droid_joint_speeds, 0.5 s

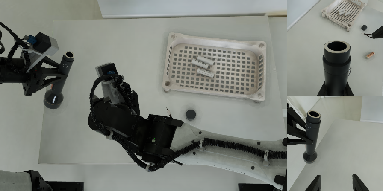R joints 72 103 72 -6 29 37, 235 135 164, 69 50 -53, 45 -86 -24, 47. L joints 14 90 64 -64 53 77, 293 245 154, 20 -78 -60, -91 -37 17, 21. Camera 1 4 853, 31 5 -95, 1 -100 -5

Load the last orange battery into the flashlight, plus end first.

[-0.04, -0.19, -0.43, -0.29, -0.51, -0.47, 0.49, -0.29, -1.11, -0.94, 1.24, -0.01, -0.56, 1.00]
